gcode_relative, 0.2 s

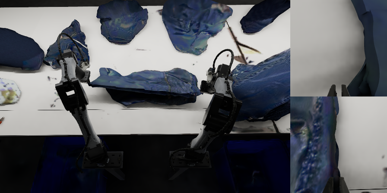R 379 -344 106, 43 10 -90, -13 -98 -17, 10. L 449 362 99, 15 -17 -97, -15 -98 15, 9. Camera -184 0 952, 52 0 -85, 0 -100 -1

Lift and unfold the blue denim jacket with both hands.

T1 G91 G1 X-13.0 Y-0.4 Z5.1 A0.4 B3.8 C0.1 S3.8
T2 G91 G1 X-13.1 Y-0.7 Z3.5 A0.5 B2.7 C-0.2 S3.1
